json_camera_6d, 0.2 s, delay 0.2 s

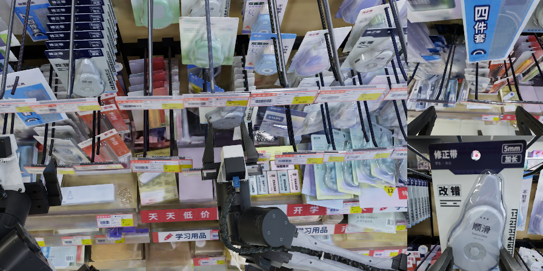R 39 -16 818, -9 -99 7, 100 -9 1, 50. L -311 56 840, -7 -57 82, 100 -7 4, 93. Camera 1213, 0 -36 -93
{"right": {"position": [0.039, -0.016, 0.818], "rotation": [0.003, -0.075, -0.997, 0.996, -0.091, 0.010], "gripper": 0.050}, "left": {"position": [-0.311, 0.056, 0.840], "rotation": [-0.033, -0.822, -0.569, 0.997, -0.067, 0.039], "gripper": 0.093}}

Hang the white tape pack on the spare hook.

{"right": {"position": [0.103, -0.015, 0.828], "rotation": [0.013, -0.104, -0.994, 0.984, -0.174, 0.031], "gripper": 0.033}, "left": {"position": [-0.311, 0.056, 0.839], "rotation": [-0.033, -0.822, -0.569, 0.997, -0.067, 0.039], "gripper": 0.093}}
